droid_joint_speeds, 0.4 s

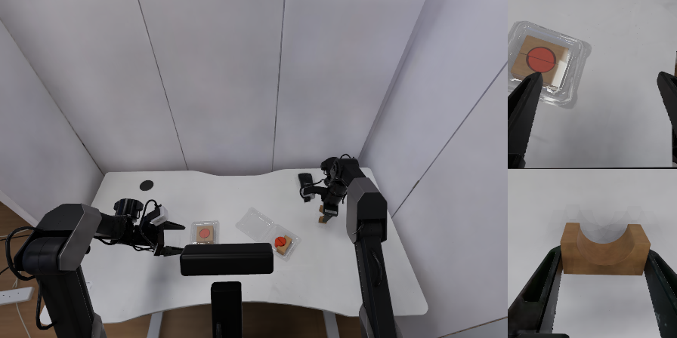R joints 3 148 -138 72 2 -74, 458 -297 65, 0 6 -100, 98 -22 -1, 59. L joints 1 112 -50 4 -59 56, 324 190 133, 16 -85 -50, -92 -31 23, 88. Camera -46 -36 891, 66 0 -75, 0 -100 0

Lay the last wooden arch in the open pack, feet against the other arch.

[0.09, -0.09, 0.12, -0.02, -0.03, 0.79, 0.43, 0.00, 0.00, 0.00, 0.00, 0.00, 0.00, 0.04]
